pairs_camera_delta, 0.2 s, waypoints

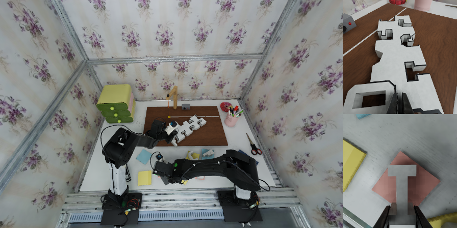R -25 340 795, -23 39 89, 79 -47 40, 30. L 31 130 951, 76 -5 65, 52 65 -56, 6. Camera 866, -2 -64 -77

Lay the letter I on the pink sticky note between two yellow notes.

R: position x=+3 y=+4 z=+6 rotation rx=+0.7 ry=+1.1 rz=+0.1 grip=-7 | L: position x=-4 y=-1 z=+3 rotation rx=-0.1 ry=-1.6 rz=-0.6
